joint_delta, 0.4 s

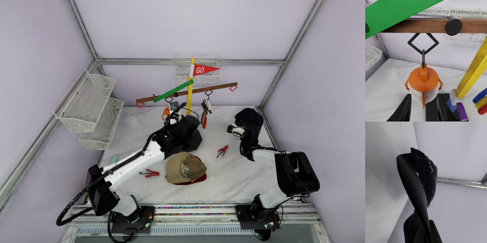R joints 5 91 37 34 27 -82, 435 -340 147, 88 -38 -30, 28 -9 95, 4. L joints -50 84 80 -28 -62 -29, 349 109 341, 94 24 -26, 25 -97 0, 34. Camera -130 74 885, 64 -2 -77, -1 -100 1

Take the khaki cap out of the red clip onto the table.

R500500500500500500496 L500499505503501495501
